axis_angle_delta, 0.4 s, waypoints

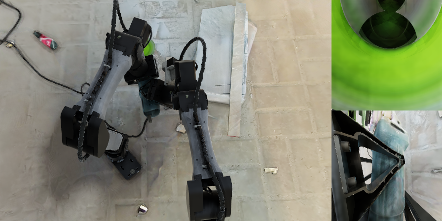R 193 262 193, -28 71 -65, 51 -46 -72, 56. L 222 311 182, 22 -8 -97, 85 -48 23, 60. Camera -17 -65 1064, 23 27 -94, 76 -65 0

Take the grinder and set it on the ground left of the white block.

right position: 0.0 0.5 2.9; rotation: 0.86 -0.45 0.24 6.4; gripper: 1.5
left position: -0.3 0.2 -0.6; rotation: -0.04 0.93 0.37 2.2; gripper: 2.5
